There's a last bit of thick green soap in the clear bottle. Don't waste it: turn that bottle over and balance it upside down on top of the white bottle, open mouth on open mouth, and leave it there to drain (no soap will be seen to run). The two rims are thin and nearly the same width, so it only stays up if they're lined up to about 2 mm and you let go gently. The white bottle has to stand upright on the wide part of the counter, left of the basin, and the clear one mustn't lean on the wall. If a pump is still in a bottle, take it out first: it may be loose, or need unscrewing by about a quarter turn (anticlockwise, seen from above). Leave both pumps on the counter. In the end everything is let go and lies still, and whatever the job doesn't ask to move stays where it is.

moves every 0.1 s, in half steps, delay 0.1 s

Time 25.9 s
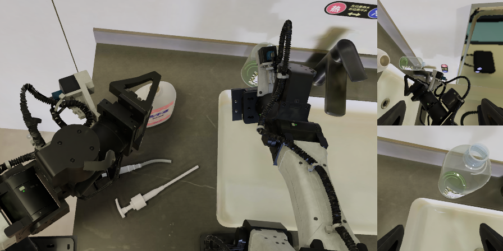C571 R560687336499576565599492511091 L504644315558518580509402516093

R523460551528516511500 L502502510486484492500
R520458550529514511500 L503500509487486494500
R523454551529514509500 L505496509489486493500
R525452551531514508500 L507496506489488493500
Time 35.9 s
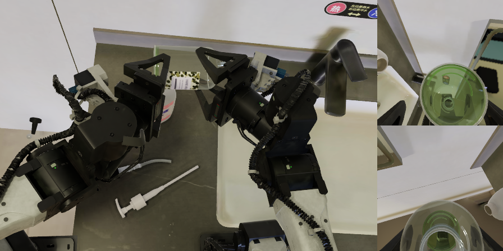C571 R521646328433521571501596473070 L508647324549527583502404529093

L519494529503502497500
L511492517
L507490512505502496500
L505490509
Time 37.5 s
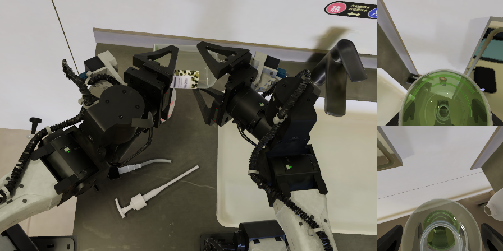C571 R521646329433521571501596473094 L512646329550524583500404528070

R496500499
R509496484
R525490470 L501502497
R543486450
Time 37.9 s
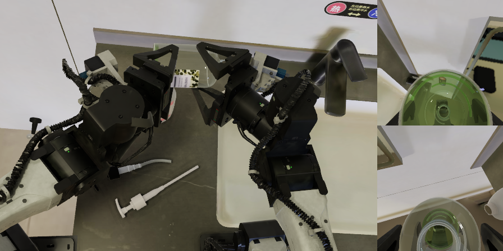C571 R522645328433520571501596473094 L512646329550524583500404528070

R553490436
R539502443491496499500
R527508445489492500500 L497500499505504513490
R518508444489490500500 L497498497512510526490
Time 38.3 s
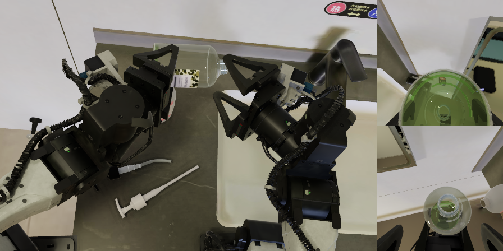C571 R531642321435518574500597477094 L512646329550524583501404527070

R501518444491492499500 L495494498516516537490
R477528442494492500500 L494494496518520543490
R460544449492494501500 L490492495519520546490
R458566460486498503500 L491492493520520548490
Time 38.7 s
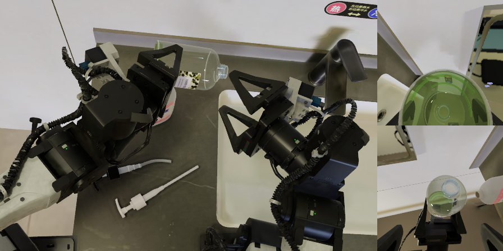C571 R531641313433516573502598480094 L512645329552526581517404520070

R467574474482506502500 L490492491520522548490
R476574486482512502500 L488488491522522547490
R477568489485516501500 L486490490522522547490
R478564493487520500500 L486490490522522547490
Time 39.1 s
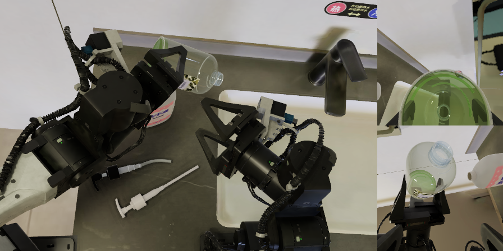C571 R522649305428517567504598480094 L511645329554531579540409508070

R482558496489522500500 L485488488522522547490
R486554503492526501500 L485486488522522547490
R488552509494528500500 L485488488522522547490
R487552511496528501500 L485490488522522547490
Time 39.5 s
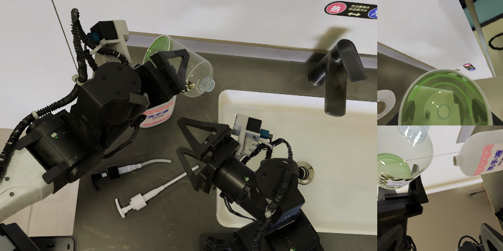C571 R514658299427521565506597477094 L511644329554535576560420495070

R487546516498528501500 L483494489522522547490
R486542520501530502500 L483496489522522547490
R485534533501528504500 L484498491521522546490
R484534544499526504500 L484500491520520542490
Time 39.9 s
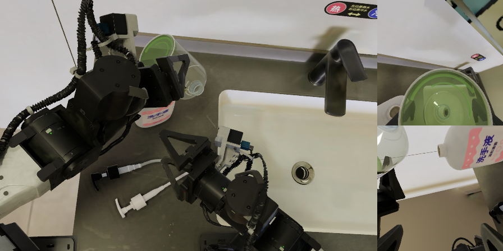C571 R507666297428522566508597476094 L510643329554540574575437480070

R491524544499524504500 L486500492514516533490
R493510539501518508500 L488500491513514529490
R493498534503514509500 L489498493511510524490
R492502531503512508500 L490498495510510522490
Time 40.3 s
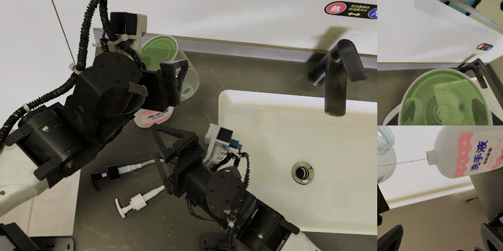C571 R504670302433523570507597475094 L509643328553543573582452469070

R493510526499510504500 L490500495507508519490
R496512525499510504500 L490498495506506517490
R501510521499510504500 L490500497505504513490
R506510517499510503500 L490502497508508523490
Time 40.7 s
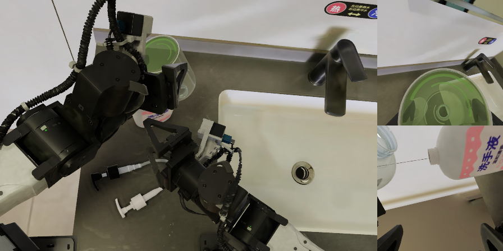C571 R501670304432522570506597476094 L508643328552545573584460464070

R509510514497510503500 L488504496514512531490
R511512513496510501500 L486504497517516541490
R513514512496510499500 L487510498518518544490
R513518512496510499500 L487512498520518548490
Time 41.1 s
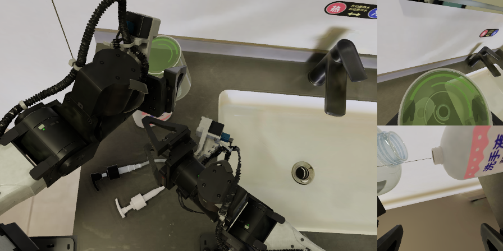C571 R500669305432519571504597477094 L508643327552546572586474455070

R512518510496508499500 L485514499519518551490
R512516509496508499500 L487514500514510538490
R508510505497506499500 L485512501507504525490
R503504503 L488512502504500516490
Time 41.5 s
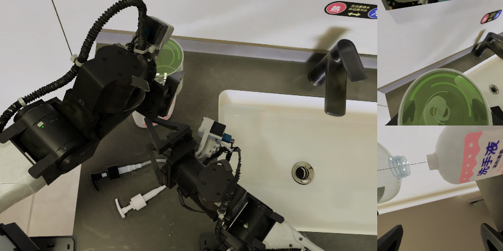C571 R502671306434521572504597476094 L507643327550549571584494446070

R503504501 L488510502502498510490
L490508502501496508490
L491508503500496506490
L492506503499496504490
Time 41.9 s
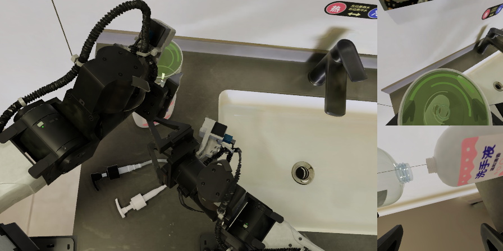C571 R502672306435521573504597475094 L506644327549550571583498445070

L494504502
L496502501
hold
hold
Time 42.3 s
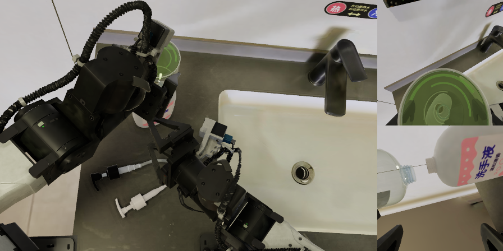C571 R502672306435521573504597475094 L506644327547551572584499446070

hold
L501504502502500499507
L501510504
L501510504
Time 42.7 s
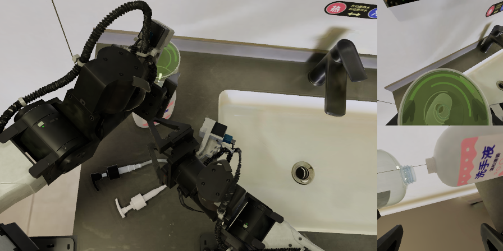C571 R502672306435521573504597475094 L506644327546551572584500446070

L500512506
L500514506
L501516508
L499516509
L501516508
L500514506
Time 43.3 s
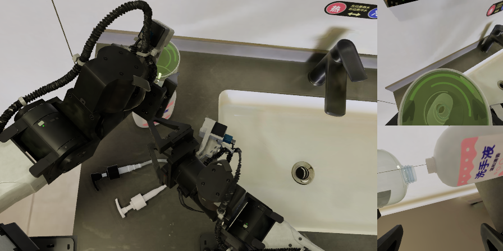C571 R502672306435521573504597475094 L505645328546552572584500446071

L502514506
L502514506
L502516506
L503512503
L504506501
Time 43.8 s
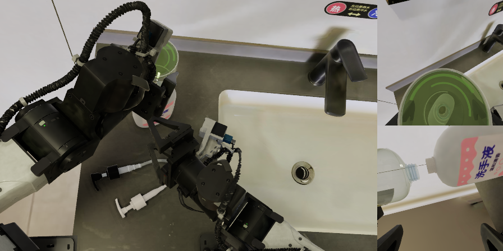C571 R502672306435521573504597475094 L505646328546551573585500447071

hold
hold
hold
hold
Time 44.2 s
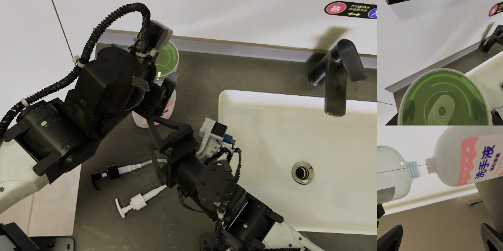C571 R502672306435521573504597475094 L505646329546550573585500447071

hold
L500508500
L499512503
L498512505
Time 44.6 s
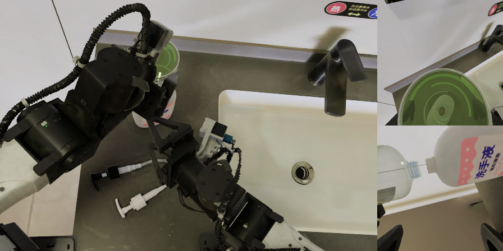C571 R502672306435521573504597475094 L505647329546551573584500446071

L498508507
L500504506
L501504504
L503504501
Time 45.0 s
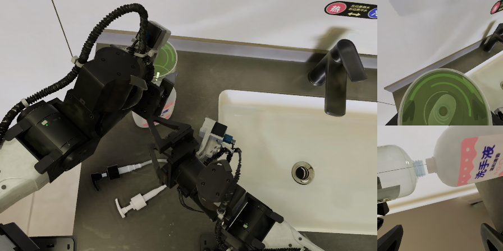C571 R502672306435521573504597475094 L505648330546551573584500446071

hold
hold
hold
hold
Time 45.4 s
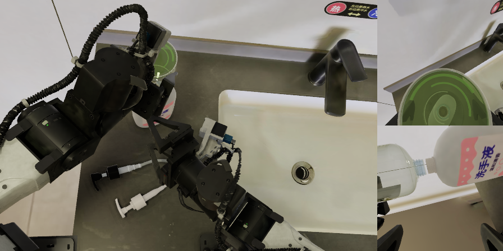C571 R502672306435521573504597475094 L505649330546551573584500446071

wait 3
L500500500500500500514
hold
L500502500500500500496
L499504498498500501489
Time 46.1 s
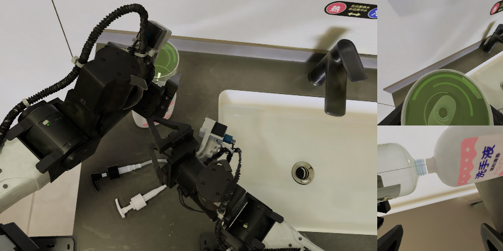C571 R502672306435521573504597475094 L505648330547550573584500446081

L499504498498500501495
L499506498
L497504499
L497504499
L497504499
L497504499
L497504499
L497504499
L497504499
L497504499
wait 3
L497502499499500503521
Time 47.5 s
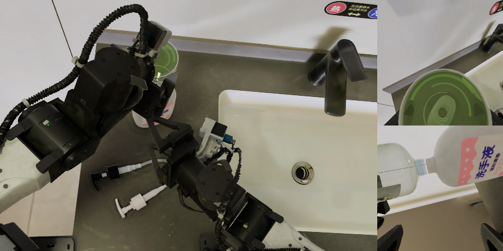C571 R502672306435521573504597475094 L505649330547550573584500446073

L497502499499500503521
L499502498501500502511
L500500500
hold
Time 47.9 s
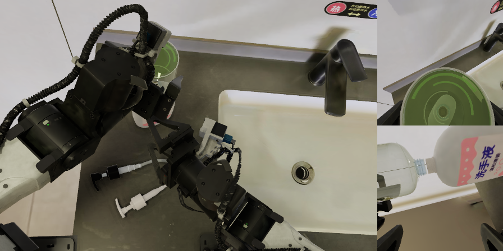C571 R502672306435521573504597475094 L505649330547551572584500446093

hold
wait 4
R507492502 L499492496
R516484503 L495486491
R529472504 L489472483
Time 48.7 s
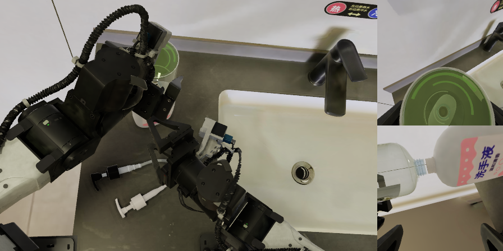C571 R503672306436522573504597475094 L505649330547551572584500446093

R540458505 L483458472
R544444505 L475432460
R546436502 L470404453504498494500
R533450497497492497500 L473400456506498493500
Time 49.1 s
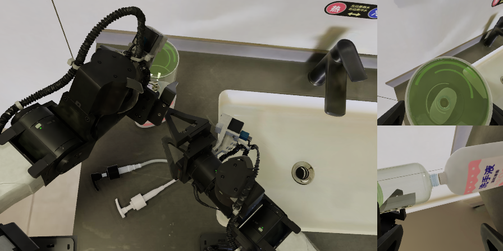C571 R511666309438519576502597476094 L502648326545554571584501446093

R517468489495488498500 L478418463504498494500
R503482486494488496500 L478446470
R504480488496490499500 L480460475
R504470492501492502500 L484458478
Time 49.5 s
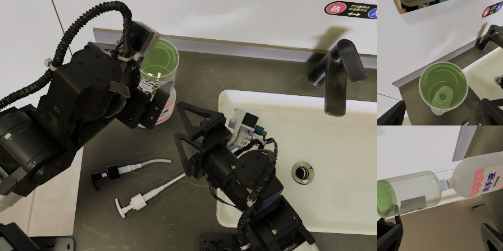C571 R515663309437522575504596474094 L500639322547553571583501445093

R507464495503496503500 L484450480504496494500
R507462495503496503500 L485446482505496492500
R507460495505496502500 L485446482505496492500
R508460497505498502500 L487448483505496492500
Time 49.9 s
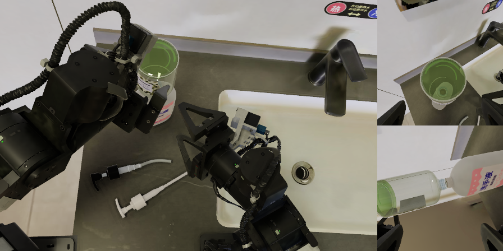C571 R516662309437524573504596472094 L499638320546554570583502444093

R502466495505496502500 L489452487505496492500
R501468496505498502500 L491458488505496492500
R501470496505498502500 L492460490505494492500
R501468497506500504500 L493460492505494492500
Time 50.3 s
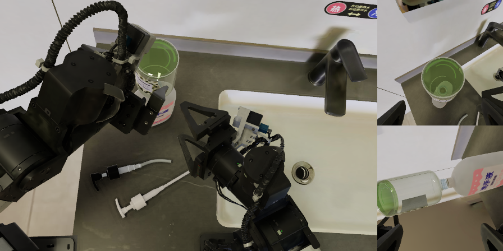C571 R516662309436524573505596472094 L498636319546554570583502444093

R501466497506500504500 L493458492505496492500
R501470497506500504500 L492458495507496491500
R502484499 L493464494505496492500
L496478495504498494500
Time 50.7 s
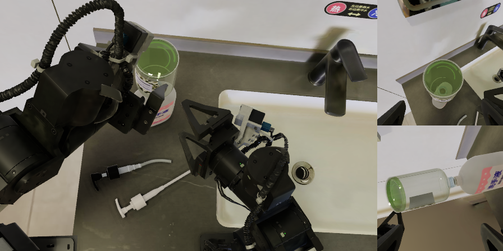C571 R516658308436521573503597475094 L498633319546552572584501445093

L500492500
hold
L501504502
L501504502
